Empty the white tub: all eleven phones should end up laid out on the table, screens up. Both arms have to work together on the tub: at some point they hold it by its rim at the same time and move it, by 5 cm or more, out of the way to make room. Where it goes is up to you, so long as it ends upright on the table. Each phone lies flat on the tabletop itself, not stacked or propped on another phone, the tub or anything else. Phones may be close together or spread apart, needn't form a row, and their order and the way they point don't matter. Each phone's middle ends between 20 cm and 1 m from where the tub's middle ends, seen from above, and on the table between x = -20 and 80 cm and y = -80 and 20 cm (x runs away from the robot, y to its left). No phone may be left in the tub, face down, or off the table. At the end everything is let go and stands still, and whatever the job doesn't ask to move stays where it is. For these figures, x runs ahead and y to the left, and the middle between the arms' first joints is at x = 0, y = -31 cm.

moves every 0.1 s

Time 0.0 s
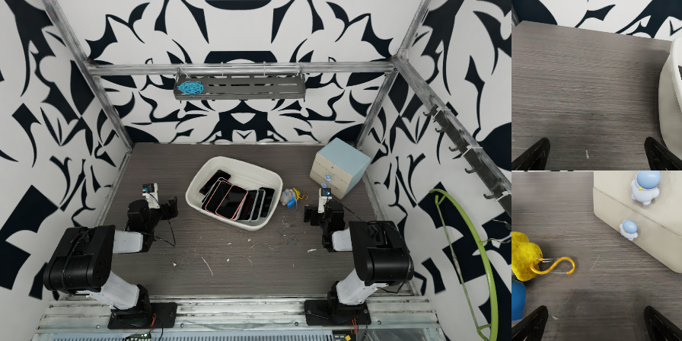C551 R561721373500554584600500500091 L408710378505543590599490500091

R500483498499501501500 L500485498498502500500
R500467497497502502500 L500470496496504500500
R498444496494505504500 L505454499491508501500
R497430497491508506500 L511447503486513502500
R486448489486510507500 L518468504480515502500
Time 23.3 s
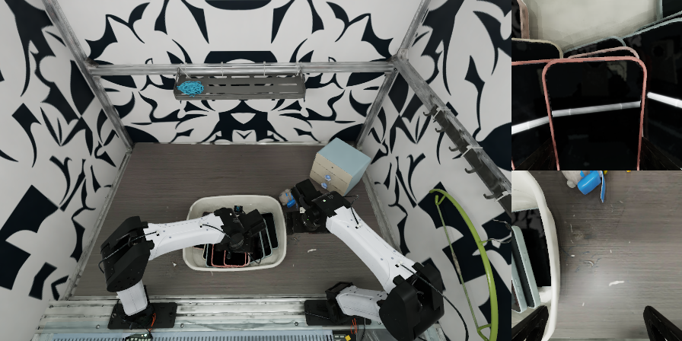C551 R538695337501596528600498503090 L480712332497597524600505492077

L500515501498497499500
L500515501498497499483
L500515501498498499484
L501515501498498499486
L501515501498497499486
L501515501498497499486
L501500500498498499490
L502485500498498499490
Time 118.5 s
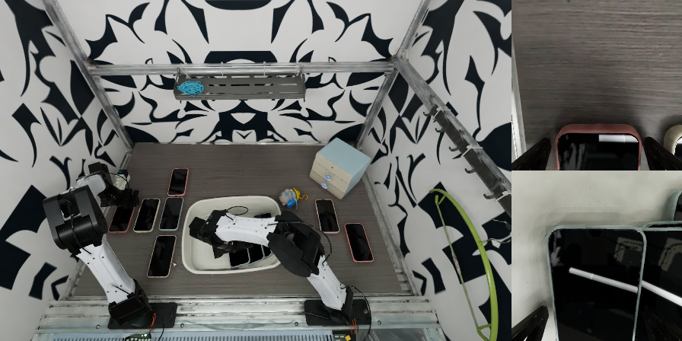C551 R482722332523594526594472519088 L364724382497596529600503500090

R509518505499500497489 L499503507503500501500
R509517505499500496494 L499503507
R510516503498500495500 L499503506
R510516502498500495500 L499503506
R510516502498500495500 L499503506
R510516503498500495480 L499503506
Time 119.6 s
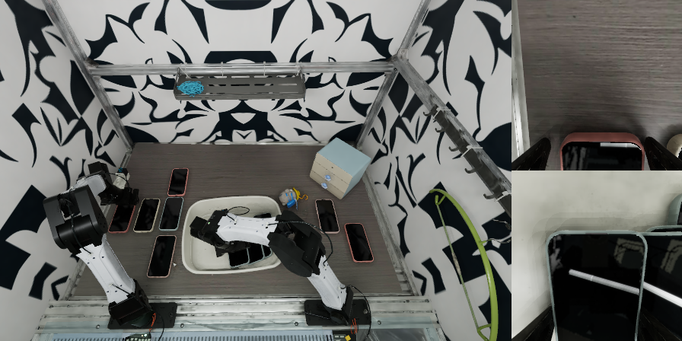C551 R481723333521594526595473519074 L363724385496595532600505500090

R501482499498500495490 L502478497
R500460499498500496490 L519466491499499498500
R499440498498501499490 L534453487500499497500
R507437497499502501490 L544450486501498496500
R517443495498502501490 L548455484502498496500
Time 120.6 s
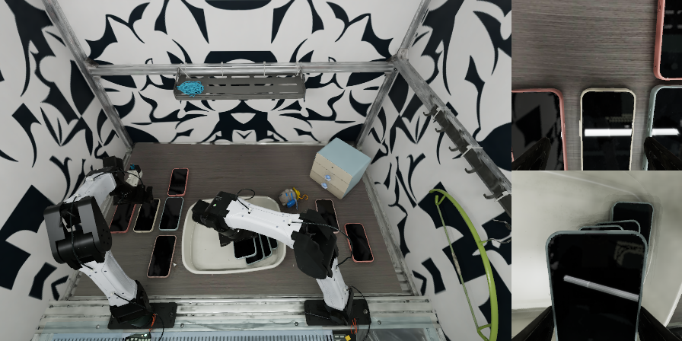C551 R490700332523594523595473515074 L386710377504596528600496501090

R532481497499502506490 L535474486502497495500
R527485498500501507490 L534475486502496495500
R527490498500500508490 L534477485501495494500
R536494497499500507490 L540477482500495493500
R527491499500500507490 L533478485501497494500
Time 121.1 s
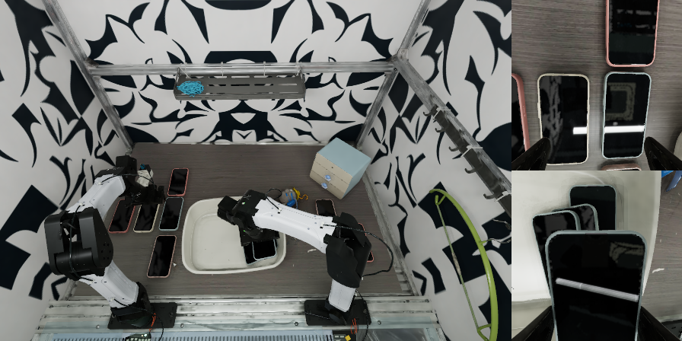C551 R506698330521596521597476511074 L401705373509595529599490502090

R524489500501500508490 L532478484501496494500
R526492499501499509490 L534479483500495494500
R534494498500500508490 L541478481500496493500
R527492499500500507490 L533480484501496494500
R524491500501499508490 L532482483501495494500
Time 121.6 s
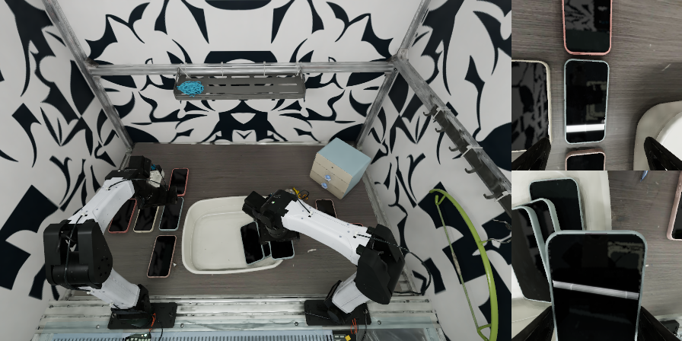C551 R519696330516597520598482507074 L414700368515595529599483504090

R526494498500498508490 L533483482500495494500
R535496497499499507490 L541483480500495493500
R526494498500498507490 L532484484500496494500
R524495498501497507490 L530486484501495494500
R526498497500497507490 L532489484501494494500
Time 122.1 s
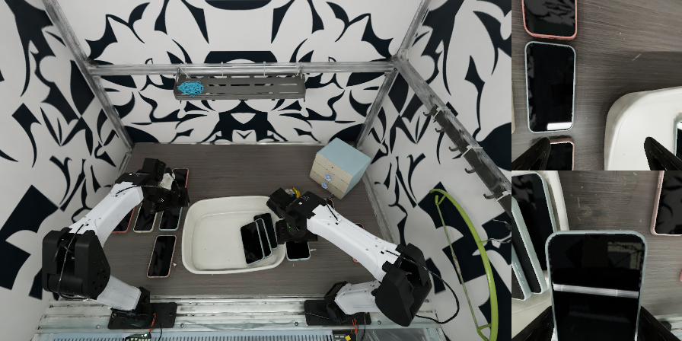C551 R532696328512598519599487504074 L428698363521594528597477506090

R533500497500498507490 L539490481501495493500
R523498499501497506490 L531488487502495494500
R516507500501496506490 L529487490503494494500
R512517501501496507490 L532488490503494494500
R516526501501497507490 L539489486503494493500
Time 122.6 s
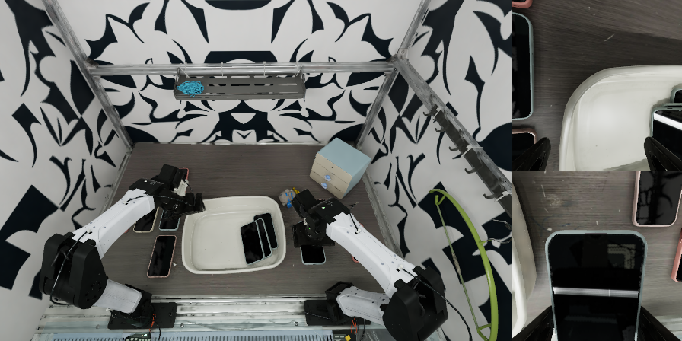C551 R545701326509598515600490501074 L443699357527593526595470508090

R510518504503497507490 L530488490503495495500
R499519508505496508490 L528488492504493495500
R492523511505496508490 L530488492504493494500
R491531510505497508490 L537489489504494494500
R492523511505498507490 L528488492504494495500
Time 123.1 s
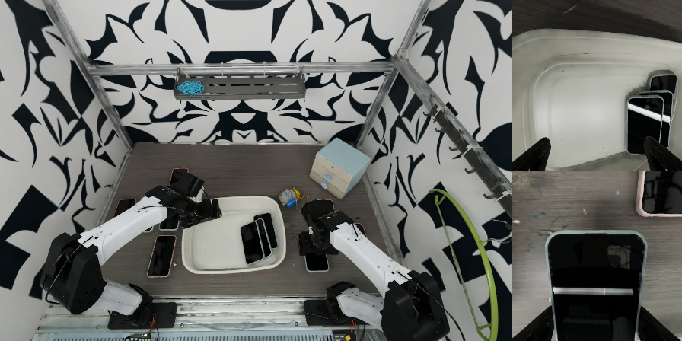C551 R549714324506599513600494501074 L458699351533591525593464509090

R491517513505498506490 L527488494504493495500
R490513515506498506490 L529490494504493495500
R491515513505498505490 L536491491504494495500
R492512510504498505490 L528493494503494496500
R492505510504498505490 L526501498503493497500
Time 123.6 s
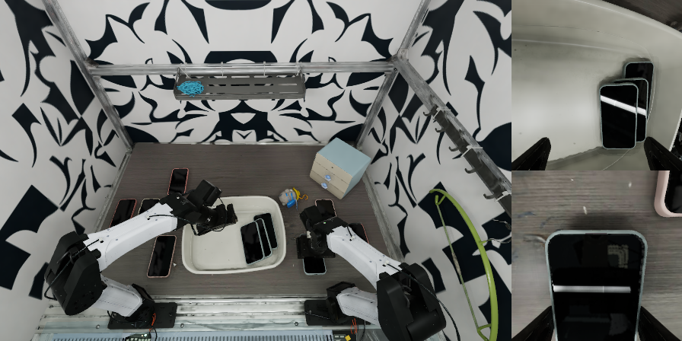C551 R548721324505599514600495501074 L472698346537589526590459511090

R492499510505498505490 L524505502503493497500
R493497509504498504490 L525507502503494497500
R494497507503498504490 L522506501503495497500
R494497506503498504490 L516502503503495497500
R494497506503498504490 L511502505504495498500
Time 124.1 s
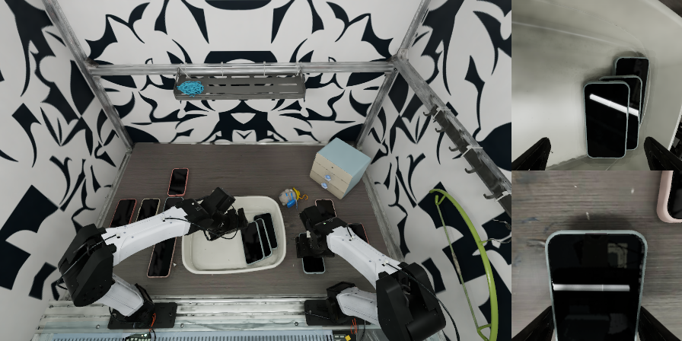C551 R548721325504599516600496501074 L481702344539588527589456514090

R494497506502498504490 L508503506504496499500
R494497506502498504490 L505504506504496500500
R494496506502498504490 L504504506503497500500
R494496506503498503490 L504503505503497500500
R494496506503498503490 L504503505503498500500
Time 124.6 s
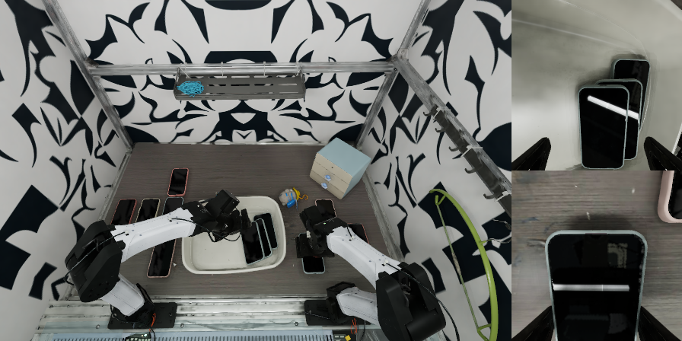C551 R548721325504599516600496501074 L483706345539588528588455515090

R494496506503499503490 L504503504503498500500
R494496506503499503490 L502501504503498500500
R494496506503498503490 L501498504503498500500
R495496506502498503490 L499496504503498500500
R495496506503499503490 L499496503503498500500
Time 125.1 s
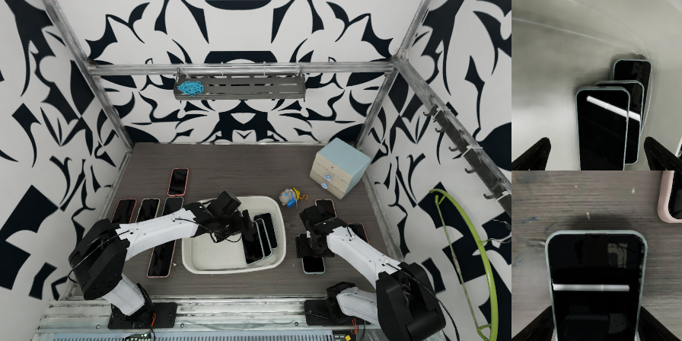C551 R548721325504599516600496501074 L484707345540587528588455515090

R494496506503498503490 L499496503503498501500
R494496506503498503490 L498496503503498501500
R494496506503499503490 L498496503503498501500
R494496506503499503490 L498496503503498501500
R495496506503499503490 L498496502503498501500
R495496506502498503490 L498496503503499501500
R494496506503498503490 L499496502503499501500
R494496506503498503490 L498496503503499501500
R494496506503499503490 L499495503503498501500
R494496506503499503490 L498496503503498501500
R495496506503499503490 L498495503503498501500
R495496506503498503490 L498495503503499501500
R495496506502498503490 L498496502503499500500
R494496506503498503490 L499496502503499500500
R494496506503498503490 L499495502503498500500
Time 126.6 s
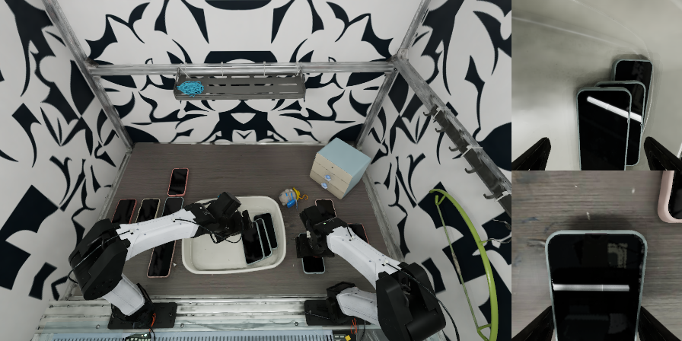C551 R548721325504599516600496501074 L484708345540587528588455516090

R494496506503499503490 L499494503503498500500
R494496506502499503490 L499494503503499500500
R494496506503499503490 L499494503503499501500
R495496506503498503490 L499494503503499501500
R494496506503498503490 L499494503503498500500
R494496506503498503490 L499494503503498500500
R494496506503499503490 L499494503503499501500
R492499508504498504490 L508502503503498500500
R490502511505498506490 L516509504504497499500
R490505511506498506490 L519516504504498500500
R489507510505498506490 L517518504503498500500
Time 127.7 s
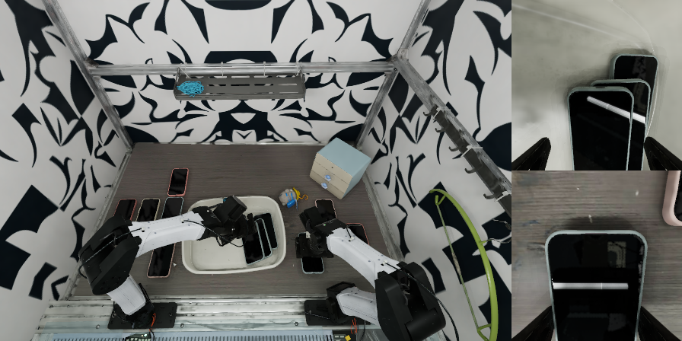C551 R547723326502598518600497501074 L489713344539588528588456515090

R490506509505498505490 L511516506503497500500
R489505509504497505490 L508514506503497500500
R490504508504498505490 L506511506503498500500
R490504507504498505490 L506508506504498500500
R491504506503498505517 L505512504503498501500
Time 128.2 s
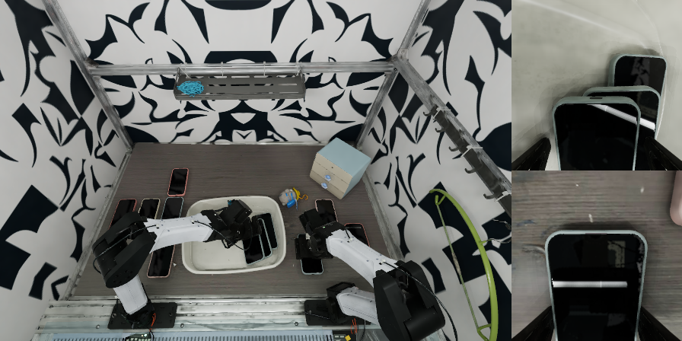C551 R547725326502598519600498501076 L493718346541587529587454515090

R491504506503498505517 L503519501501498503500
R491502506502498505513 L499519499499498504493
R492500505502498504500 L495519497498498505493
R492500503501498504500 L495519495497499505500
R493500503501498504500 L495518495497499505500
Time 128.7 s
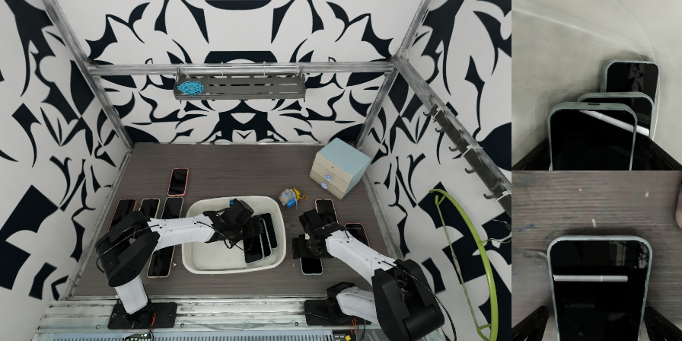C551 R546726327501598520600499501090 L494718347541585532587453514084

R494500502501498503500 L495518495497499505500
R493500502501498503500 L495518495497499505500
R493500502501498503500 L496518494497499505493
R494500502501498503500 L495517494497499505493
R494500502500498503500 L496517494497500505500
R494500501500498503500 L496516494497500504500
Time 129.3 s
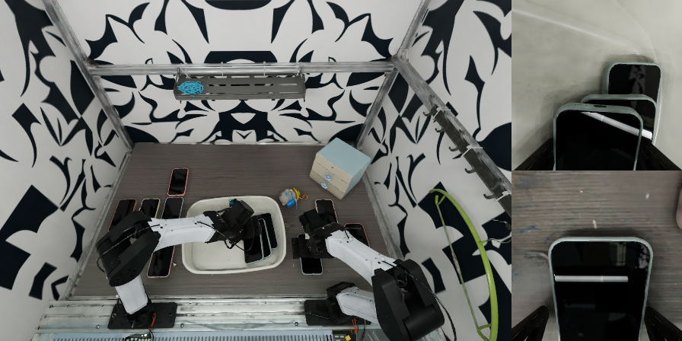C551 R546726327501598520600499501090 L494719347540585533587453515077

R494500501500498503500 L496516494497500504500
R494500502501498503500 L496516494497500504500
R494500502501498503500 L496516494497500504483
R494500502501498503500 L496516494497500504483
R494500501501498503500 L496516494497500504485
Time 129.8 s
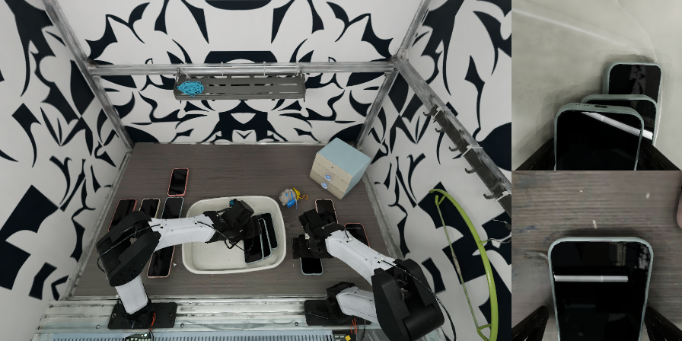C551 R546726327500598521600499501090 L494719347540585533587453515076

R494500501501498503500 L496516493497500504485
R494500501500498503500 L496515494497500504485
R495489501500498503500 L488499492497500504490
R495478501500498503500 L480483490497500504490
R491458501500497501500 L478462489496500506490
R487442504501496500500 L479440489497501506490
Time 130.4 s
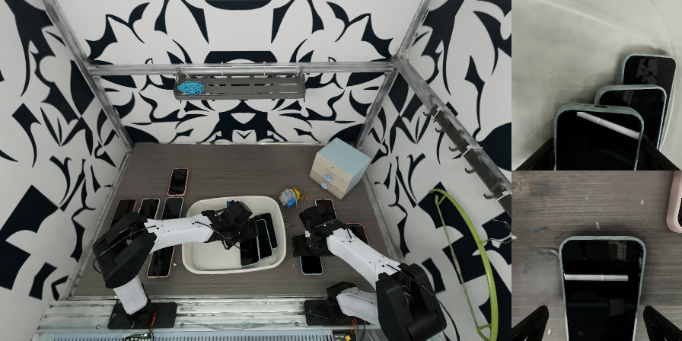C551 R545720328499598521600500503090 L489718344535589528590460517076

R479436503501494497500 L481421495500502504490
R477440499499495494500 L480412500502503503490
R474458496497496492500 L465432498502503504490
R473474497496498491500 L453456493501503506490
R473484498496499491500 L445476489499503508490
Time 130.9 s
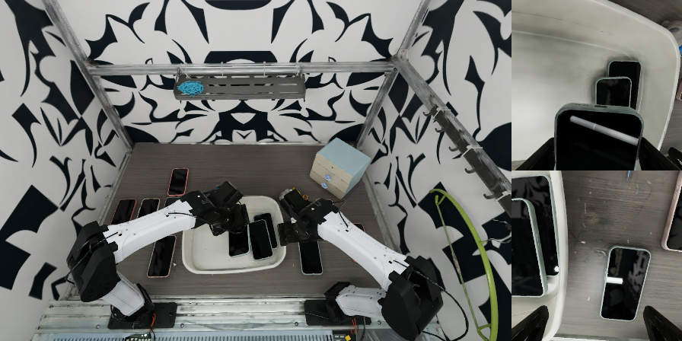C551 R532701331502598522599495514090 L480696345531591528592464515076

R483489500498501494500 L461484490500503506490
R480491504500501495500 L463486491500504505490
R475493506501501495500 L462487493501504504490
R465495508502499494500 L454486492502504504490
R473495507502499496500 L464484494503503502490
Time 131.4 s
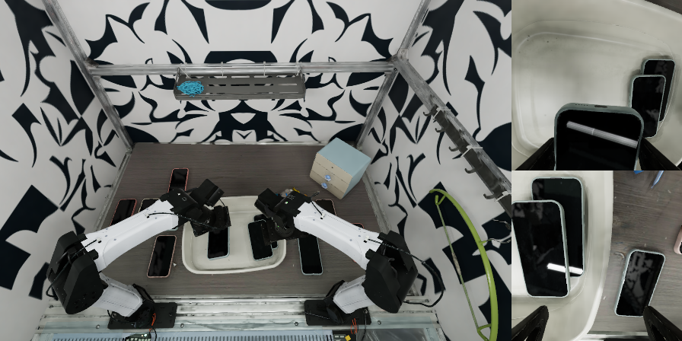C551 R520700332509598520598488518090 L464696342523594524595473515076

R474495508502500496500 L465484494503504503490
R471494509503500496500 L463487494503505504490
R463495511503498495500 L456489493502505505490
R472497507502498497500 L464489493502504504490
R477501507501500497500 L465488493503505504490
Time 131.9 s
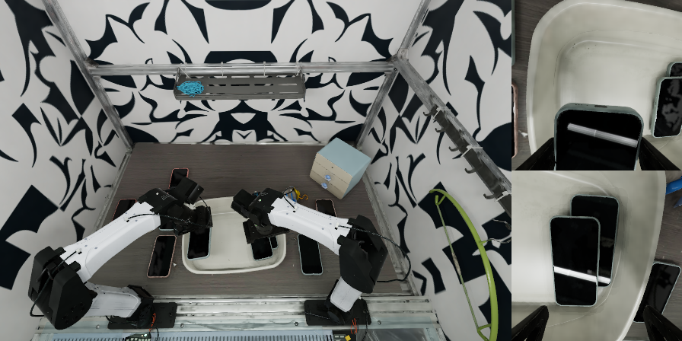C551 R508700334512597522596483522090 L450695342519596523596478514076

R477504508501500497500 L463489493502506504490
R470507510502499496500 L455490491502506505490
R476506506502499497500 L465489493502505504490
R488507504 L466490491502506505490
R497508505 L465491490502507505490
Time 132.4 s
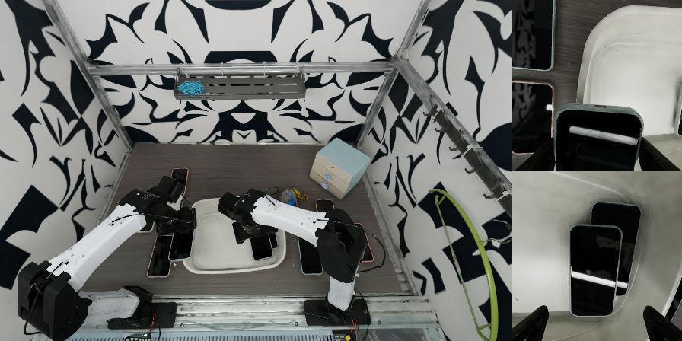C551 R500704336515596522595480523090 L437694341515596522598483511076

R499512506 L456492490501506506490
R500513504 L466491491502505505490
R500509503 L467492490502506506490
R499504504 L465495490501507506490
R500502503 L455496490501506507490
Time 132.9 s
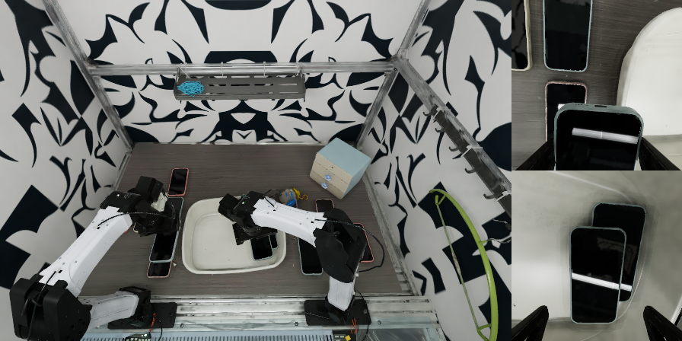C551 R500707336514596522595480523090 L422694339510597521599488509076

R501503503 L466494491502505506490
R501503502 L469499490502507506490
R502503502 L468503491502508506490
R502503502 L458507491501506507490
R502503502 L469502494502506506490
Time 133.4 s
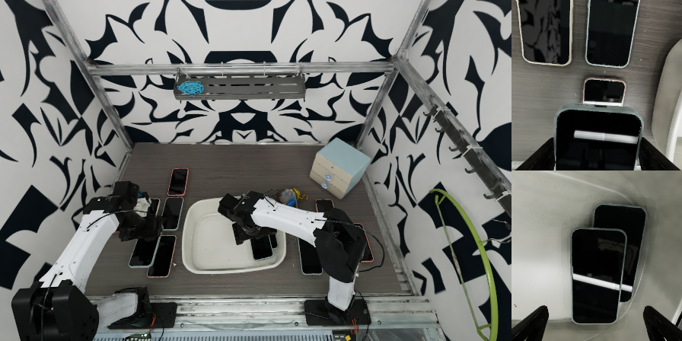C551 R500707337514596523595481523090 L407699336504598517599494509076

R502502502 L473505497503507506490
R502503501 L471510498504507506490
R501502501 L464517497503506507490
R501502501 L472510499503505506490
R501502501 L478511503504507506490
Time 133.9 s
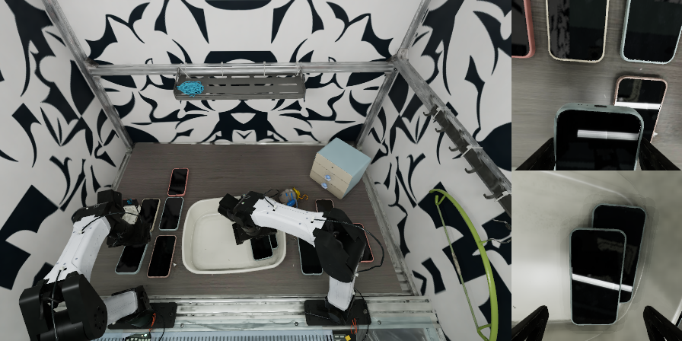C551 R500707337515596523595480523090 L396706334501599517600498506076

R502502502 L480513504504506506490
R501502502 L480517502503505505490
R501501501 L480515502503504505490
L484509504504504505490
R501501501 L489506505504503504490
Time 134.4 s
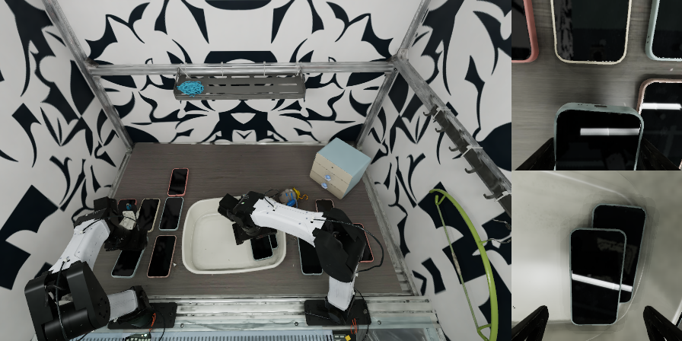C551 R500707337515596523595480523090 L391714333499599517600501502076

R501501502 L492504505504502504490
R501501502 L494504504503502503490
R501501501 L495504503502501503490
L495503503502501503490
R501501501 L495503502502500502490
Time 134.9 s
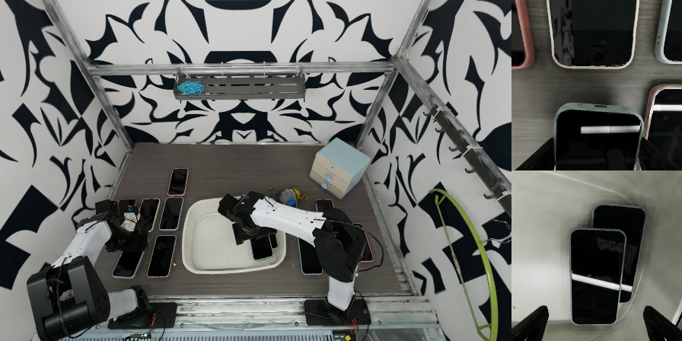C551 R500707337515596523595480523090 L390718334499598518600501500076

R501501502 L495503501502500502490
R501501502 L495500502502500502490
L496497502502501502490
L497495502502501502490
L497495502502501502490
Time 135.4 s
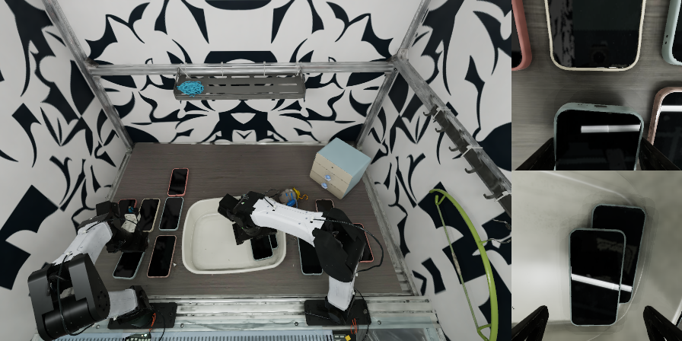C551 R500707337515596523595480523090 L390719334498598518600502500076

L497495501
L498495501
L498495500
L498495500
L498495500
L498495500
L498495500
L498495500
L498495500
L498496500
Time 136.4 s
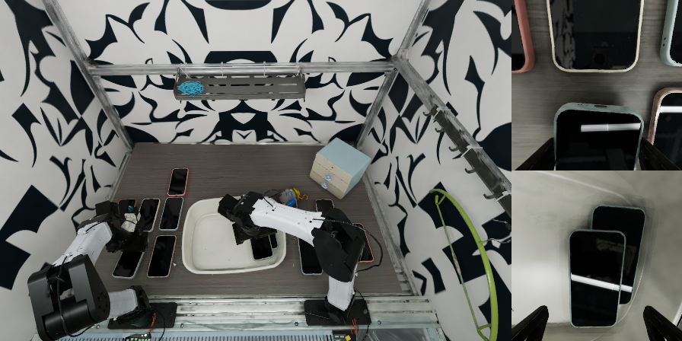C551 R500707337515596523595479522090 L390719334498598519600502499076

L498497500
L498498500
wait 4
R497510503501502504500 L498502505503497501490
R495521506502503509500 L497505509505494501490
R500529504501504508500 L498509509505493501490
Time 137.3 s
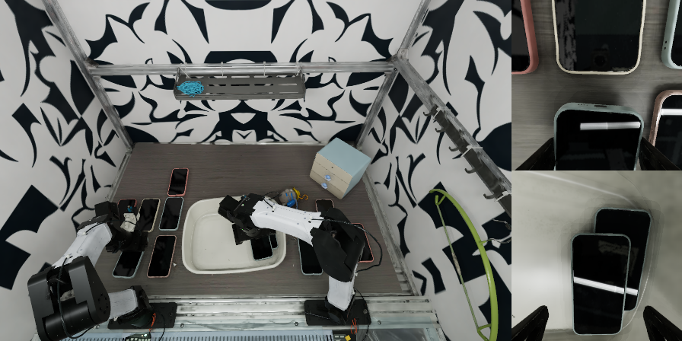C551 R500711338514596524596481521090 L389719335497598521600503501076

R505531501500504506500 L499511509505493501490
R503523501500502505500 L499512508505493501490
R501520500499501504500 L500512508504494500490
R501516500499501504500 L501511506503495500490
R502516499498500503500 L501511506502496500490
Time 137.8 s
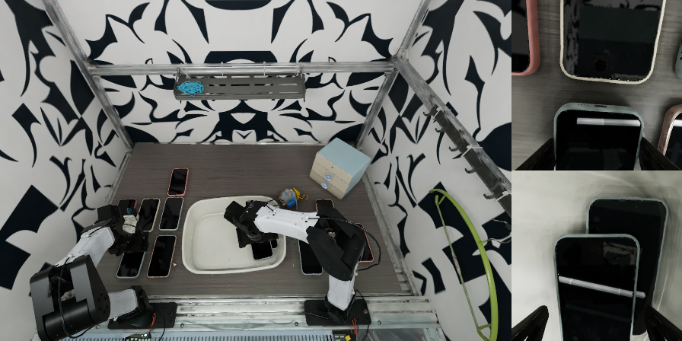C551 R502719338512596525597483518090 L389722336495597525600503508076

R504518496497500501500 L502509503501497500516
R505518495496500500500 L502508502500498499516
R505515495496500500489 L502506501500499499513
R504510495497499500489 L502506500
R503508495497499501494 L502506499
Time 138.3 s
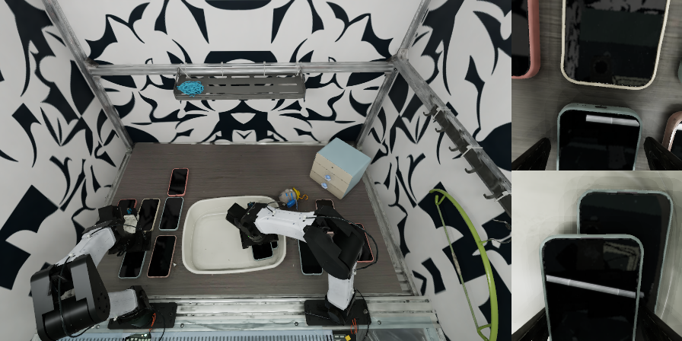C551 R503722339514596525597481517080 L388723337494596526600504509090

R500508494496499502500 L502506499
R500509494496499502500 L502506499
R500509494496499502500 L502506499
R500508494496499502480 L502506499
R500508494496499502480 L502506499
R499509494496499502487 L502506498
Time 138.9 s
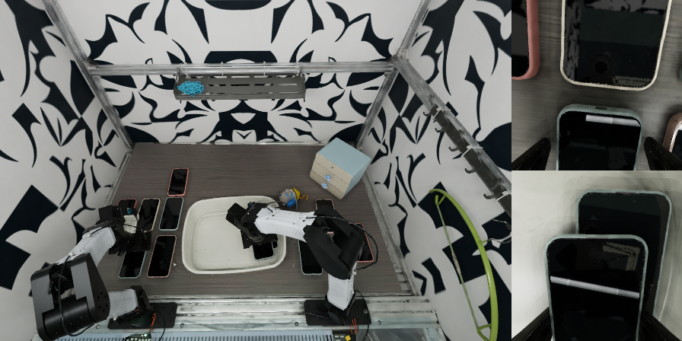C551 R503722339514596525597481517074 L388723337494596526600504509090

R499509494496499502487 L502505498
R499509494496499502487 L502503499
R497492493496499502490 L502490500
R495475493496499502490 L502478500
R495452493496500503490 L515462501499500500500
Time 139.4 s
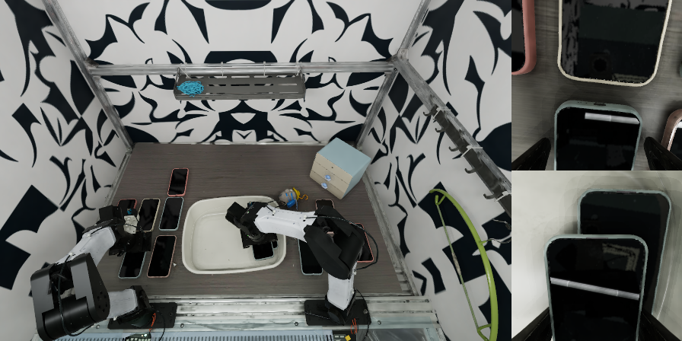C551 R503720339514596524597482517074 L389722336495597524600503509090

R495432495498501504490 L527448504499499499500
R514428491498502505490 L544448504498499498500
R533430485498503504490 L552456498495496497500
R549451480497503503490 L549469492493494497500
R554470482496503502490 L541475490492492497500
